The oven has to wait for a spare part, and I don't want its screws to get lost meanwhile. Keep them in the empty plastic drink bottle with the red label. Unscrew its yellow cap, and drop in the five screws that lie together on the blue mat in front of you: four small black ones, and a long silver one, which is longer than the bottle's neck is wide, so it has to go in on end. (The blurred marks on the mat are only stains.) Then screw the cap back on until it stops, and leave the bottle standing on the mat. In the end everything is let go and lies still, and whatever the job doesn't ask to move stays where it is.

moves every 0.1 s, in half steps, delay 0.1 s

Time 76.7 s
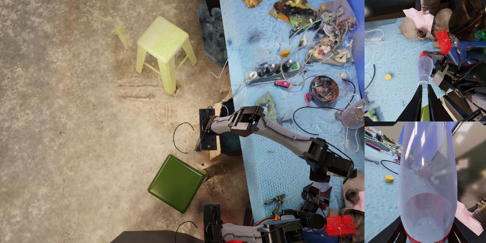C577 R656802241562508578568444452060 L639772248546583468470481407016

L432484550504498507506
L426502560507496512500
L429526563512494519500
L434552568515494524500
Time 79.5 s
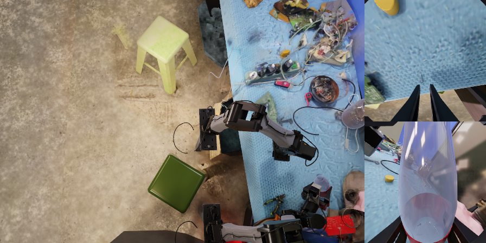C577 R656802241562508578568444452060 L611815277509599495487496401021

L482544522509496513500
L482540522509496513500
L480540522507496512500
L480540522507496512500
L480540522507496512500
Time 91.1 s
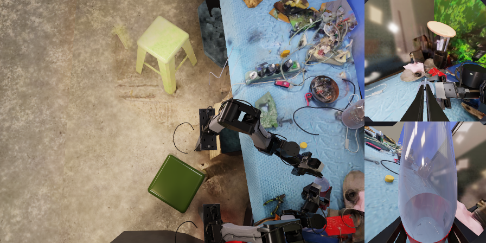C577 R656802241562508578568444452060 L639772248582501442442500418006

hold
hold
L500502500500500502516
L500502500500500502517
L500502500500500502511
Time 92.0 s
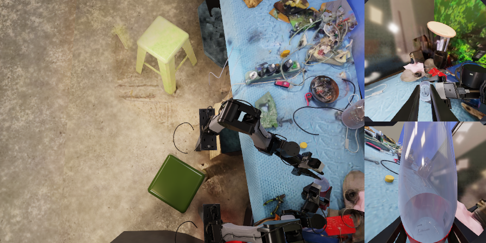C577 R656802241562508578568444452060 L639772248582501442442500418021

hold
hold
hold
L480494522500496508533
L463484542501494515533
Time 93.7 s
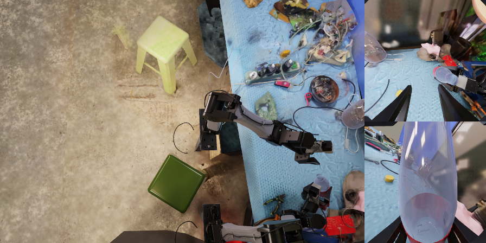C577 R656802241562508578568444452060 L640774268583544466472480406054

L508580553502470560500
L506576553502470558500
L504574550503470556500
L501576548503470556500
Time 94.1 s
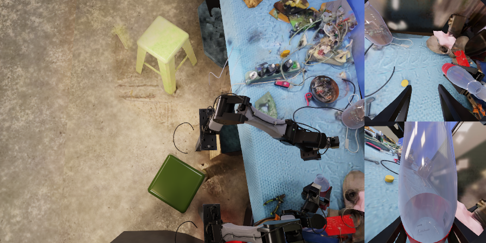C577 R656802241562508578568444452060 L646784274572566478493476403054

L499578547504470559500
L495578546504470559500
L491578545504470559500
L485580544504470559500
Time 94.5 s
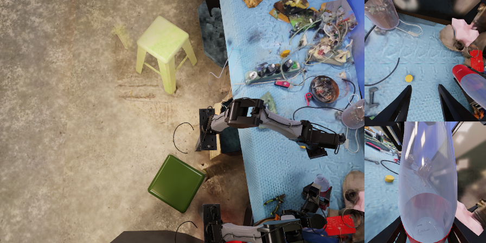C577 R656802241562508578568444452060 L650792278556581487511477403054

L481580543504470561500
L478580540504470561500
L474580539504470561500
L467582535503470563500
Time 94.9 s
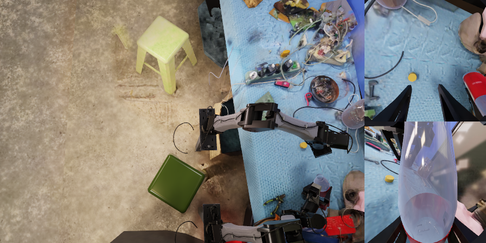C577 R656802241562508578568444452060 L654801281538592493527482406054

L461578532504470561500
L456562528504476552500
L451554525504482544500
L452544521502486535500
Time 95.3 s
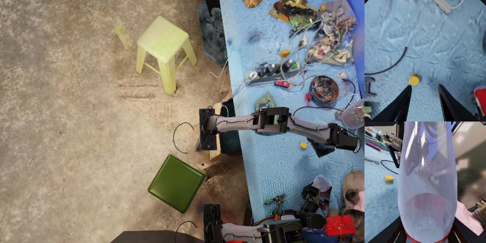C577 R656802241562508578568444452060 L656809283523597497539488409054

L458542519501488531500
L463542518502488527500
L467540517500490527500
L465538516500490525500
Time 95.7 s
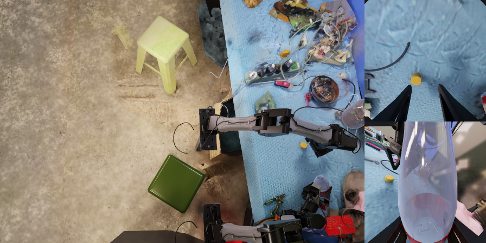C577 R656802241562508578568444452060 L654813284515599499543492410054

L470536515500492525500
L468536515500492525500
L468530513499492522500
L464526514499494520500
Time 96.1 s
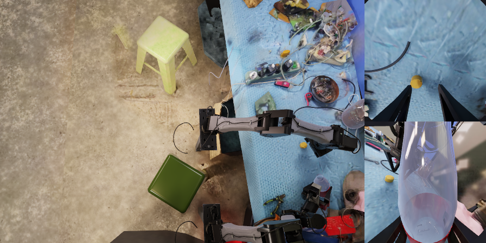C577 R656802241562508578568444452060 L654815284513599499545494411054

L464520514500494518500
L466520514500494518500
L466520514500494518500
L466520514500496518500
L469518511500496516500
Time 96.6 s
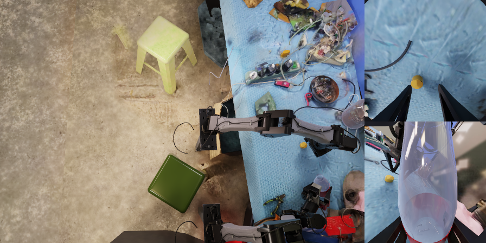C577 R656802241562508578568444452060 L653816285511599500547495412054

L473518508501498515500
L481516502500498510500
L487512501501500506500
L492506500
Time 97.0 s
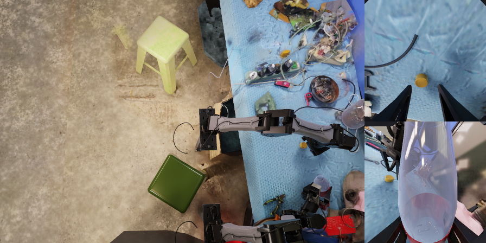C577 R656802241562508578568444452060 L651818286505600500548498412054

L496502499
hold
L502496499
hold
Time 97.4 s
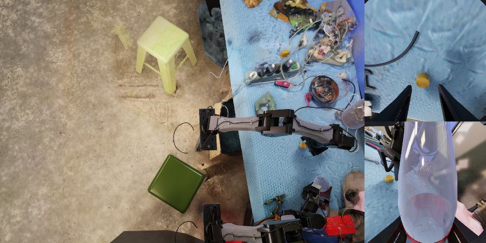C577 R656802241562508578568444452060 L650818286504600500548498412054

hold
hold
L502496499
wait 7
L498508501500500502495
L496516501499500504495
L493522502
L491526502501500506500
L496522501
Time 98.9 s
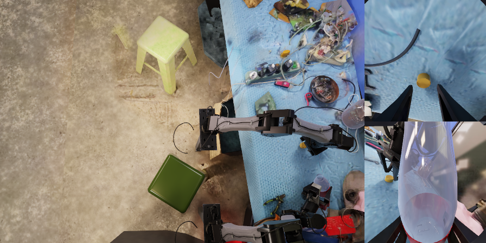C577 R656802241562508578568444452060 L649819286502600500548499412050

L502520500
L500526500501500504500
L498530500
L498532501
L500526500
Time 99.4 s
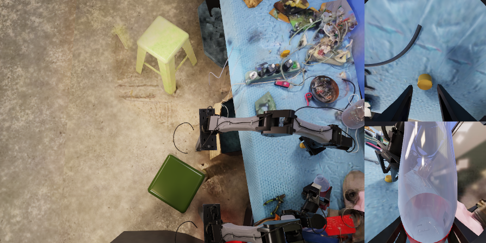C577 R656802241562508578568444452060 L648821286500600501548501412050

L502522500
L504518499
L504518499
L502518499
L502518499
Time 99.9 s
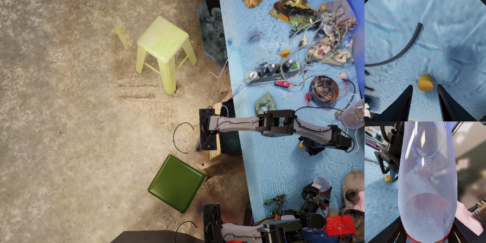C577 R656802241562508578568444452060 L648822286500600501548501412050

L502516500
L502510500
L502504500
hold
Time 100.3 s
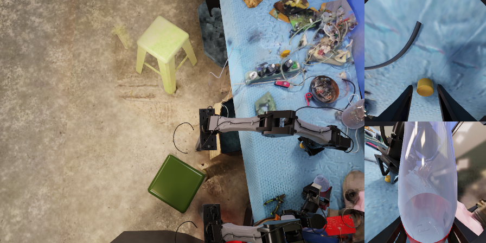C577 R656802241562508578568444452060 L648824286500600501548501412050

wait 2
L500500500500500502494
L500500500500500502494
L500498500500500500488
L502496500500500500488
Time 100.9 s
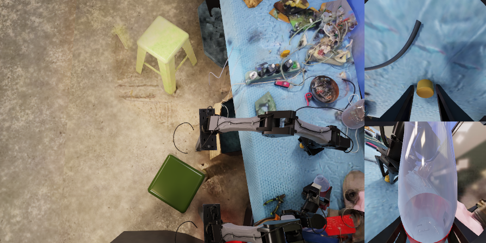C577 R656802241562508578568444452060 L648825286499600501548501412043

L502496500500500500488
L502496500500500500488
L502496500500500500488
L500494500500500500488
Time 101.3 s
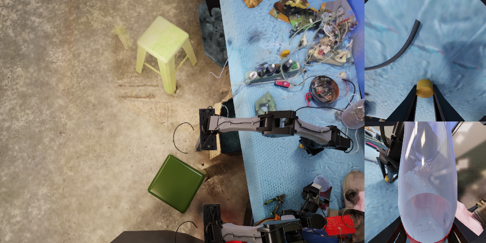C577 R656802241562508578568444452060 L648825286499600501548501412030

L500496500500500500494
L500496502500500500494
L497454497497496497494
L493412494493492494504
